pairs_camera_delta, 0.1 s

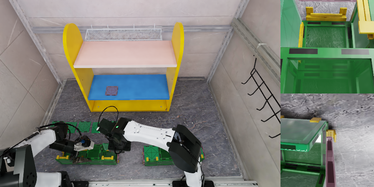R -108 284 783, -16 63 76, 99 11 12, 6. L -254 303 803, 75 43 50, -1 77 -64, 81. Camera 888, -1 -64 -77

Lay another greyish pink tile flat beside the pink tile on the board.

R: position x=+31 y=-6 z=-4 rotation rx=+1.1 ry=+1.2 rz=-6.2 grip=-6 | L: position x=+1 y=-2 z=-1 rotation rx=+0.1 ry=+0.3 rz=-0.8 grip=-12
